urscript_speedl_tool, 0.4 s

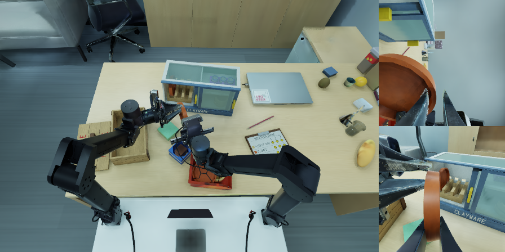R 2 690 442, -32 15 93, 94 -1 33, 15. L -26 641 472, 94 0 34, 0 -100 1, 18. Camera 866, 2 85 52, 100 -2 0

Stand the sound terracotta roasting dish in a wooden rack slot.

speedl(in_tool([-0.009, 0.021, 0.031, -0.14, 0.00, 0.02]), a=5) # right
rq_move(255) # right
speedl(in_tool([-0.005, -0.005, -0.132, 0.17, 0.14, 0.28]), a=5) # left
rq_move(199) # left
